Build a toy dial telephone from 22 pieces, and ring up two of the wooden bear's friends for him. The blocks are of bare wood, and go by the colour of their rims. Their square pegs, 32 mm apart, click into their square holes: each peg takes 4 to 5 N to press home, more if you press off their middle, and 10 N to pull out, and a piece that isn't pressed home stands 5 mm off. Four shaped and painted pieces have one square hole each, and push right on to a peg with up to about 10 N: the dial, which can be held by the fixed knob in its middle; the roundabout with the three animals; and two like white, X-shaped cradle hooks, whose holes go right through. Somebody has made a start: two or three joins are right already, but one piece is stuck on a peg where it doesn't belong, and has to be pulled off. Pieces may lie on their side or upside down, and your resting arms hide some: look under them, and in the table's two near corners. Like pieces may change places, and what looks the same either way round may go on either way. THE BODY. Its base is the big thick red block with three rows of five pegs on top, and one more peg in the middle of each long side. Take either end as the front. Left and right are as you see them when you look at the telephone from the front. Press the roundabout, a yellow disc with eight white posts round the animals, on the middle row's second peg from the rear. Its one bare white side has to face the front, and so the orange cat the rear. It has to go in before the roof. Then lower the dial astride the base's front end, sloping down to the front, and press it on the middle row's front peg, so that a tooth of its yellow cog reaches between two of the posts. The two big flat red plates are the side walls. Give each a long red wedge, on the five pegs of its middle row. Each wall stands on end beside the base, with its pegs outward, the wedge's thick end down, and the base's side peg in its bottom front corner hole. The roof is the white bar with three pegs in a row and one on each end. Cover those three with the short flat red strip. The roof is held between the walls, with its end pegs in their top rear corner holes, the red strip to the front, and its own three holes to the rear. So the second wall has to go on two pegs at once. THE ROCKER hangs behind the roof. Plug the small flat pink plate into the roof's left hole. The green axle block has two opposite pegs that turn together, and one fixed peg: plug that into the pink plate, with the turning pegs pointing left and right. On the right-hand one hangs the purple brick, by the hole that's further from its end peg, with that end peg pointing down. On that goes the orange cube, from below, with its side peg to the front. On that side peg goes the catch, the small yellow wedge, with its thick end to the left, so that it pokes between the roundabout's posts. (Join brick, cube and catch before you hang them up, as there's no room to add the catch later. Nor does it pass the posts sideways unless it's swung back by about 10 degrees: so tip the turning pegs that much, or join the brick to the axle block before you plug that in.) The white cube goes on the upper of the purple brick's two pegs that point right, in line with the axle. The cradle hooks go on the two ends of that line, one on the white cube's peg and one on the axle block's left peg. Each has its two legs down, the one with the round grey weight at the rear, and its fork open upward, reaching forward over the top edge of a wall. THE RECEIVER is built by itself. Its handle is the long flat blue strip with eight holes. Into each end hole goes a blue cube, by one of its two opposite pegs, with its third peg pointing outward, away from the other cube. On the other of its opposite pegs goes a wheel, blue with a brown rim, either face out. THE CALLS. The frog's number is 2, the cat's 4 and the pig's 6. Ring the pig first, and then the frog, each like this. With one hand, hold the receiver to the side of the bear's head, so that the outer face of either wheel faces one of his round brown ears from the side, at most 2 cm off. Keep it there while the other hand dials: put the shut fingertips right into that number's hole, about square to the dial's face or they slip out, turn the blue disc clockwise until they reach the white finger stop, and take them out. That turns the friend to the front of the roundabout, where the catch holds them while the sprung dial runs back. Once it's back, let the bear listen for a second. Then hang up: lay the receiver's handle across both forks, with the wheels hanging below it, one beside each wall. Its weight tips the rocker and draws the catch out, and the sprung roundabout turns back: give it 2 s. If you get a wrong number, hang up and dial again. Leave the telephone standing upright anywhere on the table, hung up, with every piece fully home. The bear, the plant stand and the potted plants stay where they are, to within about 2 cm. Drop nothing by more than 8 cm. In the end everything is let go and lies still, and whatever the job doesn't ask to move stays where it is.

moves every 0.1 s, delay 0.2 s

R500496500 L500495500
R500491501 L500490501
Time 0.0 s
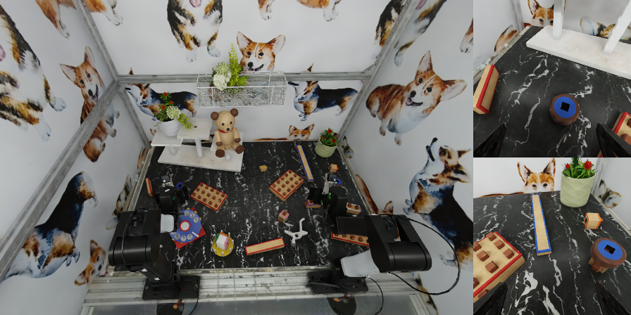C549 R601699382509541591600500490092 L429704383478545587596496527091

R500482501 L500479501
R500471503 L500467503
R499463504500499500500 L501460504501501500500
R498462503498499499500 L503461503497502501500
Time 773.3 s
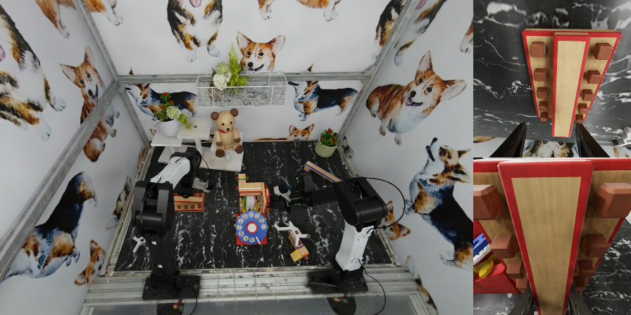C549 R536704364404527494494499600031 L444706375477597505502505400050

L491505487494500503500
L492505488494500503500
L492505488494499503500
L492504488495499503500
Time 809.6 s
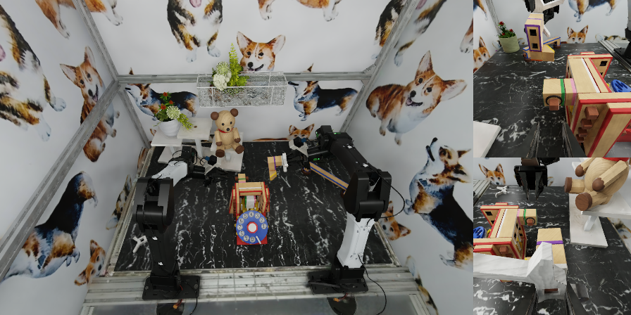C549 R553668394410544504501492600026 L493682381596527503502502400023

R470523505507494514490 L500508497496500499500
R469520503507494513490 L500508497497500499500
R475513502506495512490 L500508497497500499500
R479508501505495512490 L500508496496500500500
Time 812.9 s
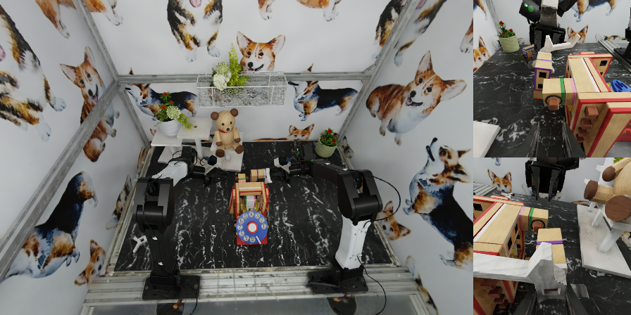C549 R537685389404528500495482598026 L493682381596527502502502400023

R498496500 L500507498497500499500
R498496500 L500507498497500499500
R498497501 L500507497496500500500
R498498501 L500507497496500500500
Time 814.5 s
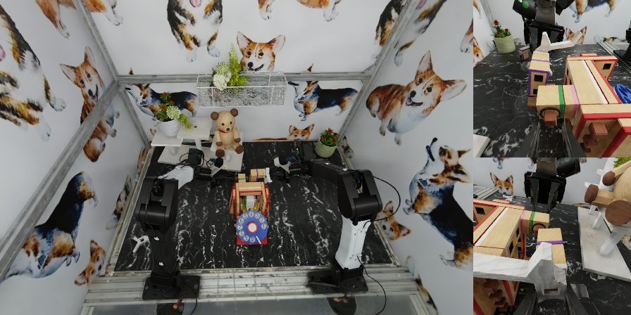C549 R536684389404526499494482598026 L500685381597526501500501400023

L507506502
L505505501
L504502501500498501500
L501502500
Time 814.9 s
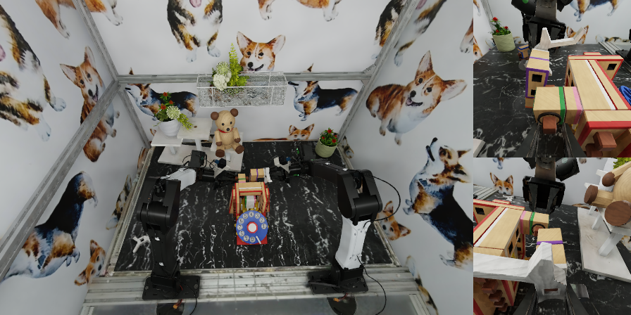C549 R536683389404526499494481598026 L503687380596526501502499400023

L500503500
L499503500
L499503500
L500503500
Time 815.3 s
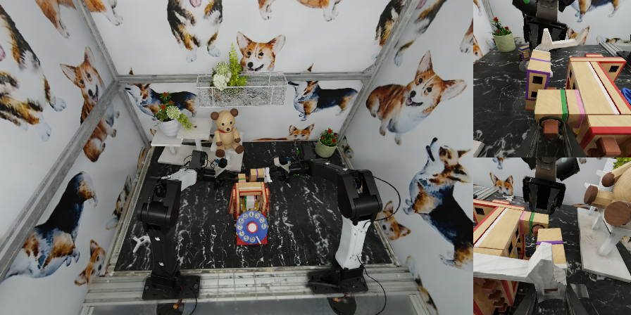C549 R536683389403526499494481598026 L504686381597526502502499400023

L500503500
L499503500
L499503500
L500503499
L500503500
L500503499
L499503499
L499503499
L500503499
L500503499
L499503500
L499503500
L499503499
L500503499
L500503499
L499503499
L499503500
L499503500
L499503499
L500503499
L500503499
L499504499
L499506499
L499506499
L499506499
L499505499
L499503499
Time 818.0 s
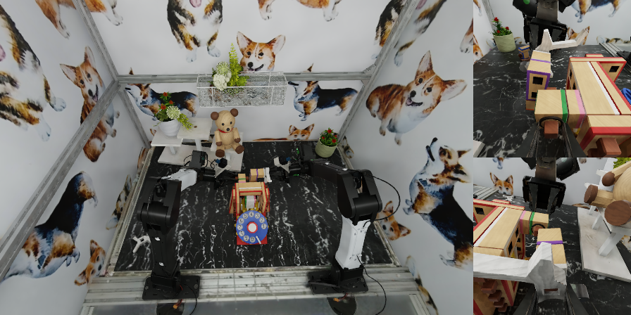C549 R536683389404526499494481598026 L504686381597526502502499400023

L499503499
L499503499
L499503499
L499503499
L499503499
L499503499
L500503499
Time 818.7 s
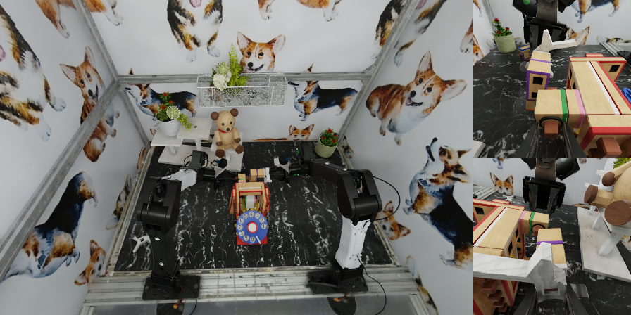C549 R536683389404526499494481598026 L504686381597526502502500400023

hold
hold
hold
hold
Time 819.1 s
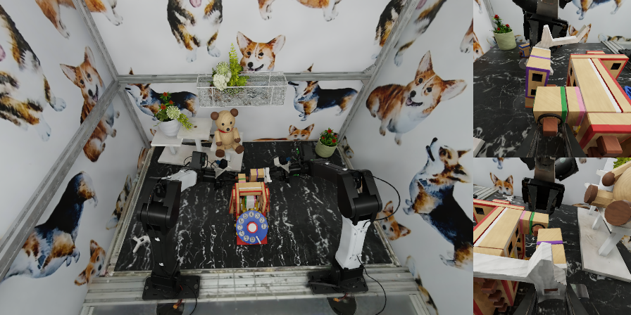C549 R536683389404526499494481598026 L504688381596527503503499400023

hold
L500499500500500500477
L500499500500500500477
L500499500500500500488
L500499500500501500489
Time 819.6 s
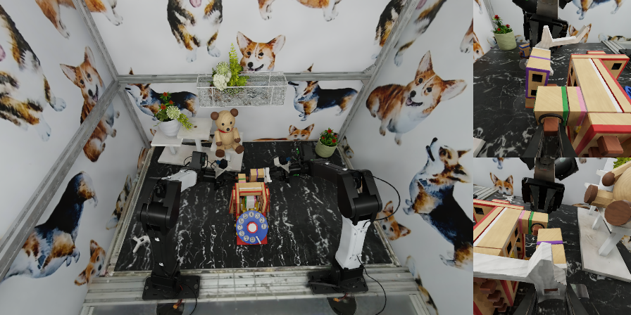C549 R536683389404526499494481598026 L504687381596528503503500400013

L500500500500501500489
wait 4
L500500500502500500490
L500500500505500500490
L500500500507500500490
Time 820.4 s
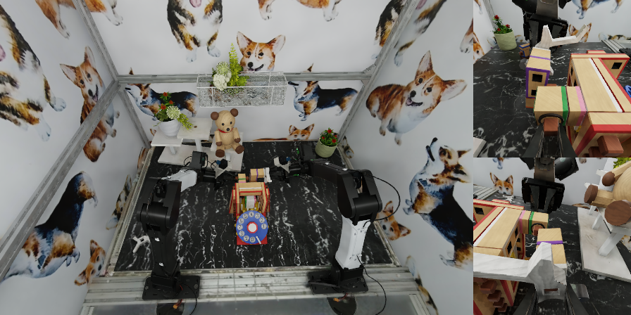C549 R536684389404526499494481598026 L504687381596528503503500400012

L500500500510500500490
L500500500510500500490
L500500500511500500490
L500500500511500500490
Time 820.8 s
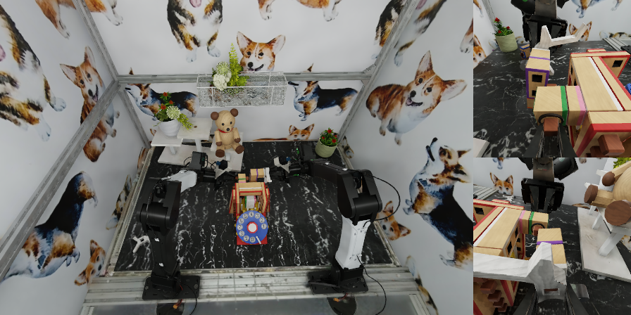C549 R536684389404526499494481598026 L504687381596528504503504400012

L500500500511500500490
L500500500508500500490
L500500500505500500490
L500500500504500500490
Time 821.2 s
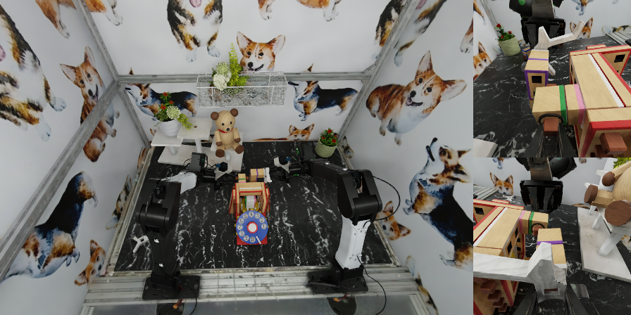C549 R536684389404526499494481598026 L504688381596527506503514401012

L500500499503499500490
R499502496500501500490 L500500499503499500490
R498503493500502499490
R498503493
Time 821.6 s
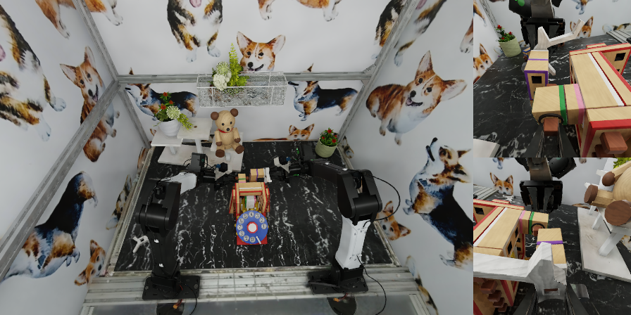C549 R536683389403526499494481598026 L504688381596527507503516401012

R498502490
R498497491
R498496491
R498494491502502499490
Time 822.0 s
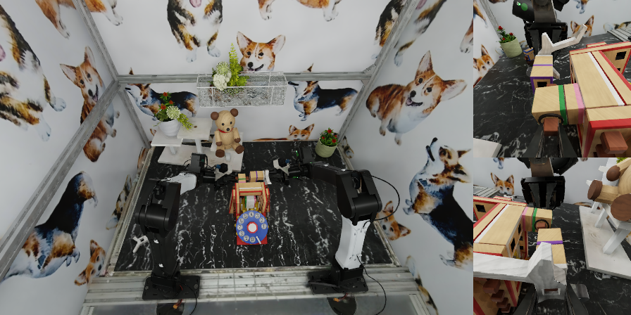C549 R536686387403526498494484598026 L504688381596527508503518402012

R498492491503502500490
R499493493502502499490
R499493494502502499490
R499493496502502499490
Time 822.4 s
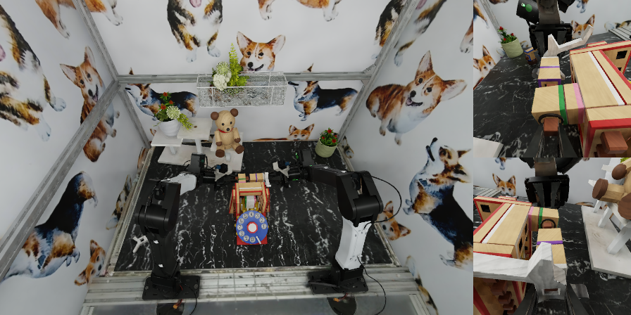C549 R535687385403525498494484599026 L504688381596527509504519402013

R500493496502502499490
R500493497503502499490
R500493497503502499490
R500493497503502499490
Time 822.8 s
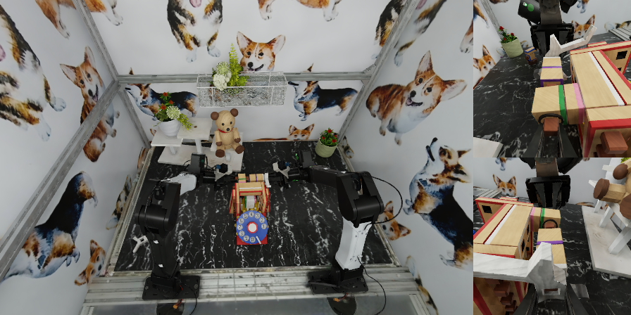C549 R535687384403525498494485599026 L504688381596527509504518402013

R500493497503502499490
R500493497503502499490
R500493497502502499490
R500492497502502498490
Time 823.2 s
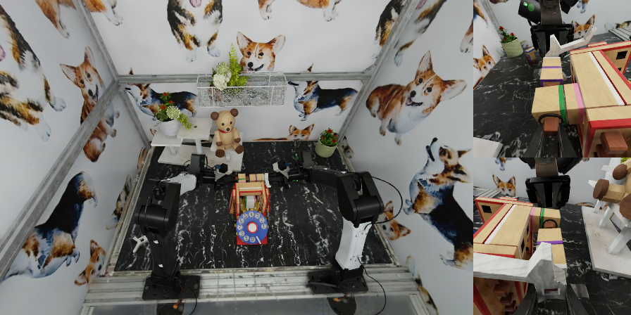C549 R535687384403525498494485599026 L504688381596527509504518402013

R500493497502502498490
R500492497503501498490
R500493497503501498490
R500493498502502498490
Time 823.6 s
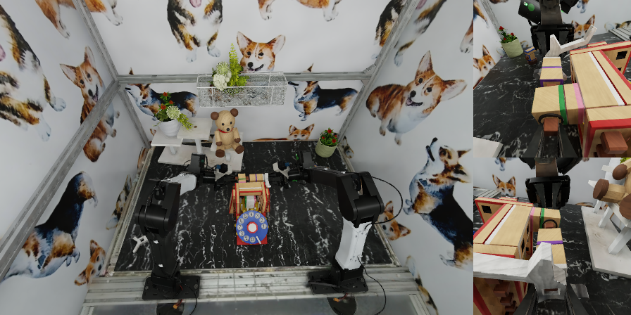C549 R535687384403525498494485599026 L504688381596527509504518402013

R500492498503502499490
R500492499503502499490
R500492499503502499490
R500492498503502499490
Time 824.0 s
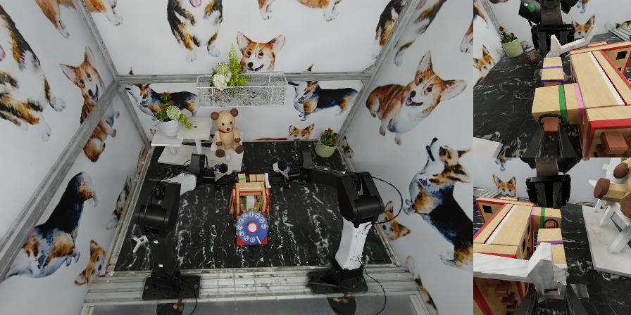C549 R535687384403525498494485599026 L504688381596527509504518402013

R500492498503501499490
R500492498503501498490
R500493498503501498490
R500492498503502499490
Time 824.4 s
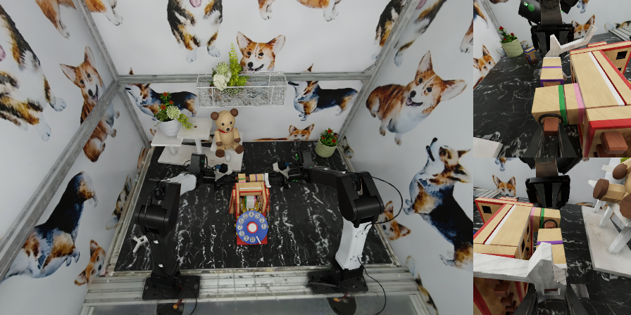C549 R535687384403525498494485599026 L504688381596527509504518402013

R500492499504502499490
R500492499504502499490
R500492498503502499490
R500493497503501498490
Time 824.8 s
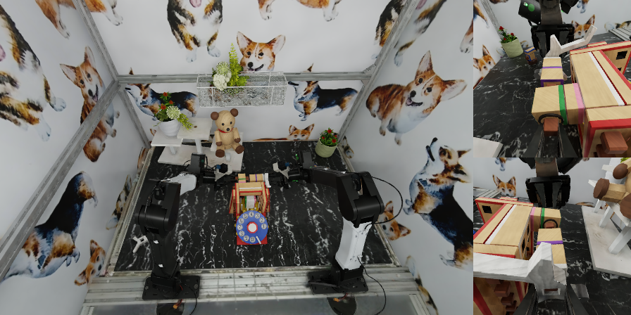C549 R535687384403525498494485599026 L504688381596527509504518402013

R500493497503501498490
R500493497503502498490
R500492498503502499490
R500492498503502499490
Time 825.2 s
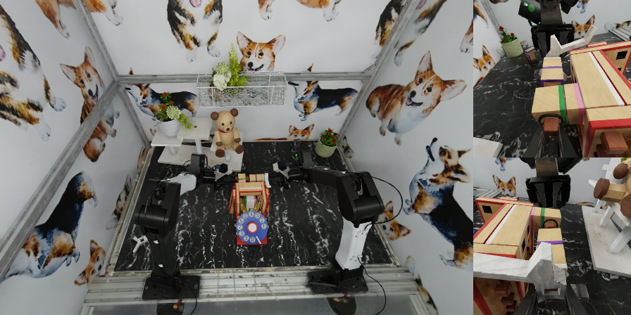C549 R535687384403525498494485599026 L504688381596527509504518402013

R500492498503502499490
R500493498503502498490
R500493498503501498490
R500493497503501498490
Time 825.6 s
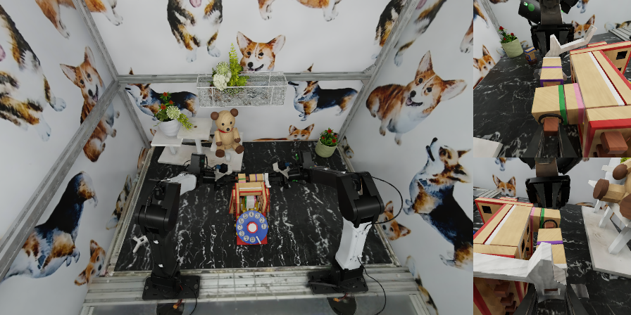C549 R535687384403525498494485599026 L504688381596527509504518402013

R500493498503502498490
R500492499503502499490
R500492499503502499490
R500492499504502499490
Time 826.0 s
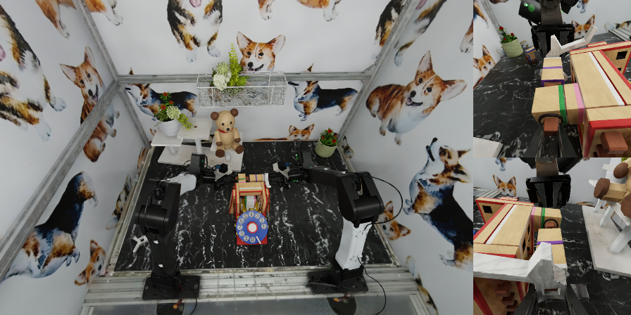C549 R535687384403525498494486599026 L504688381596527509504518402013

R500492498503502499490
R500492498503502499490
R500493498503501498490
R500493497503501498490
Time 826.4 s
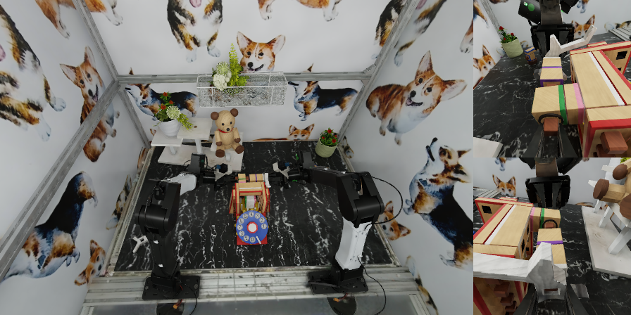C549 R535687384403525498494485599026 L504688381596527509504518402013

R500493497503501498490
R500492498503502499490
R500492499503502499490
R500492499504502499490
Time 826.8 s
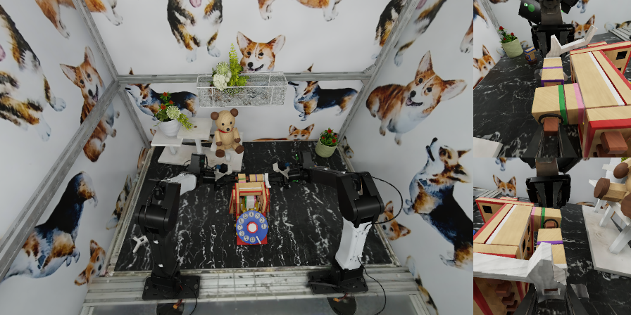C549 R535687384403525498494486599026 L504688381596527509504518402013

R500492498503502499490
R500492498503502499490
R500493498503502498490
R500493497503501498490
